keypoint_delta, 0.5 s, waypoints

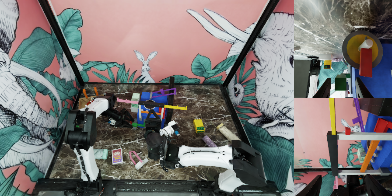R 27 613 387, -5 5 100, 3 100 -4, 71. L -88 792 449, 76 64 -12, 15 1 99, 40. Camera 888, 0 77 63, 100 -1 0

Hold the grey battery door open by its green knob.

R505498481451551506535536482 L511503496501498501501500501
